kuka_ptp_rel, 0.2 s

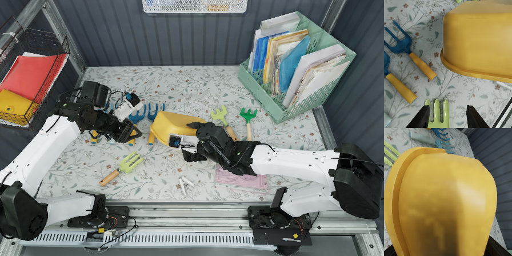R joints 62 70 38 1 16 -38, 217 0 169, 63 59 -50, 73 -25 63, 75. L joints -12 65 57 -56 24 27, 239 179 180, 30 -50 -81, -73 -67 14, 41. Camera -196 -37 840, 56 3 -83, 1 -100 -3

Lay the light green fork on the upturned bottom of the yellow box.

R: PTP_REL {A1 2.15, A2 4.04, A3 -1.73, A4 3.42, A5 4.38, A6 -8.51}
R: GRIP(33.5)
L: PTP_REL {A1 -2.72, A2 1.14, A3 -0.65, A4 -5.85, A5 -8.64, A6 -1.21}
L: GRIP(46.2)
